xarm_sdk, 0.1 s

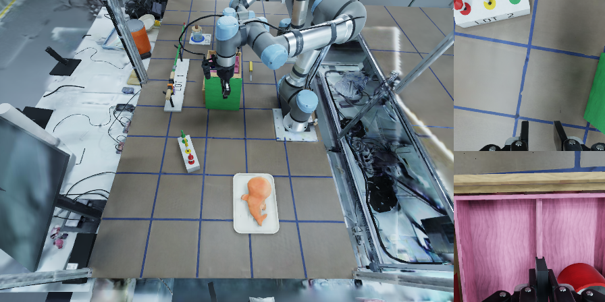R 440 -78 117, 1 0 -100, 4 100 0, 11. L 449 449 337, 1 0 -100, 18 -98 0, 28. Camera 455 1131 1014, -2 -48 -87, -100 -1 3
right.set_servo_cartesian([439.7, -77.6, 116.9, -179.9, 0.4, 177.9])
right.set_gripper_position(108)
left.set_servo_cartesian([449.4, 448.8, 336.7, -179.8, -0.5, 10.6])
left.set_gripper_position(281)

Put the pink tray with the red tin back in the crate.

right.set_servo_cartesian([439.7, -77.6, 110.8, -179.9, 0.4, 177.8])
right.set_gripper_position(1)
left.set_servo_cartesian([449.4, 448.8, 336.7, -179.8, -0.5, 10.7])
left.set_gripper_position(280)
